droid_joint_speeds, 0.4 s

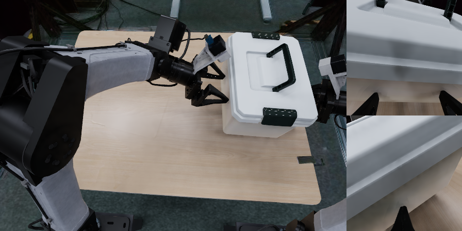R joints -32 124 79 -76 -69 -105, 351 -265 105, 34 89 -31, 85 -43 -30, 0. L joints -24 114 73 -13 59 37, 352 -83 131, -7 -91 -41, -98 -2 20, 84. Camera 45 6 584, 44 6 -90, 7 -100 -4

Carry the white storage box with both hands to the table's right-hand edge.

[-0.28, 0.01, 0.03, 0.04, 0.00, 0.08, 1.00, -0.22, 0.14, 0.14, 0.25, -0.16, -0.28, 0.11]
